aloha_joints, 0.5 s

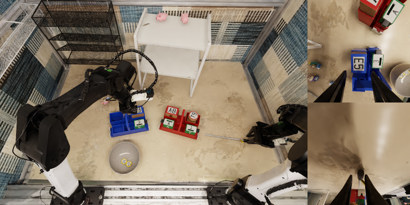R joints -39 102 58 -53 -15 60, 231 -439 24, 6 27 -96, -98 18 -1, 29. L joints -27 109 91 -60 11 52, 349 97 124, 8 -26 -96, -98 -19 -3, 52. Camera -2 0 744, 52 1 -86, 0 -100 -1
[-0.463, 1.894, 1.582, -1.050, 0.188, 0.906, 0.55, -0.684, 1.785, 1.012, -0.920, -0.266, 1.042, 0.31]

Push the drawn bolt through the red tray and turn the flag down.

[-0.463, 1.894, 1.582, -1.050, 0.188, 0.906, 0.55, -0.689, 1.793, 0.990, -0.895, -0.263, 1.020, 0.30]
